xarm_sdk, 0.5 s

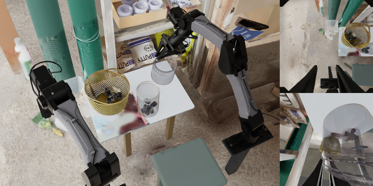R 461 -127 497, 6 69 -72, -99 -3 -11, 15. L 274 367 651, 50 -1 -86, -3 -100 -1, 50. Camera -409 373 1566, 54 -25 -80, -42 -91 0
right.set_servo_cartesian([460.7, -127.5, 497.3, -171.2, 43.1, -82.1])
right.set_gripper_position(139)
left.set_servo_cartesian([274.4, 366.6, 651.1, -179.6, -30.3, -1.9])
left.set_gripper_position(458)

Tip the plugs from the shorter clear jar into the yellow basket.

right.set_servo_cartesian([454.1, -128.7, 438.2, -180.2, 44.4, -89.7])
right.set_gripper_position(0)
left.set_servo_cartesian([274.4, 366.5, 651.1, -179.5, -30.4, -1.9])
left.set_gripper_position(462)
